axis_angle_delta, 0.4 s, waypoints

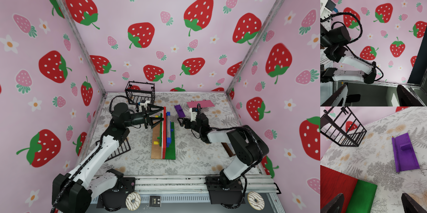R 388 -108 96, 73 52 -43, 27 -81 -52, 81. L 242 53 370, 21 -98 1, 14 4 99, 70. Camera -117 65 878, 62 -1 -78, -1 -100 0

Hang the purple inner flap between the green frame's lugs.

right position: 2.6 -2.8 -4.3; rotation: -0.96 -0.27 -0.11 23.5; gripper: 8.1
left position: 0.0 0.0 0.0; rotation: -0.84 0.43 -0.35 0.1; gripper: 7.0
